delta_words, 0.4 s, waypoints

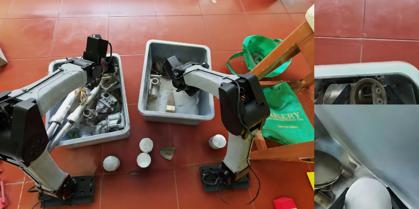R 210 676 386, 52 77 36, 60 -3 -80, 56. L -205 602 443, -7 75 66, 99 0 11, 54. Camera 719, 4 92 38, 100 -5 0

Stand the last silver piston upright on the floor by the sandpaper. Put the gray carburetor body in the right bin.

R left 2 up 11 near 2 tipnear 1 close 40 L right 1 up 15 near 6 tipnear 2 cw 1 close 41
